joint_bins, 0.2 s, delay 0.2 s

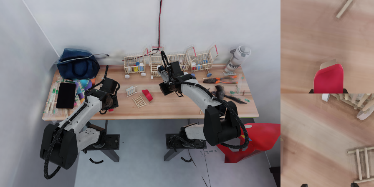R joints 18 74 45 -35 -3 -11, 281 -131 88, 41 19 -89, 48 -87 4, 44. L joints -21 59 33 -47 -8 -31, 194 180 57, 32 2 -95, 18 -98 4, 26. Camera -193 18 894, 48 -1 -88, -1 -100 0

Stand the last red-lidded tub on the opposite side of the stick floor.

108 127 123 136 112 110 101 116 133 131 128 126 109 42
